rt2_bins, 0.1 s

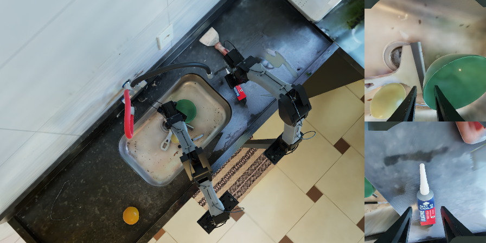R 385 -279 191, 0 -1 -100, -32 -95 1, 57. L 458 48 62, 6 -13 -99, 20 -97 14, 35. Camera 350 117 1409, 6 -6 -100, -71 -71 0

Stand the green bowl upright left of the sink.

0 129 128 136 128 127 128 98 128 128 128 128 128 128 162
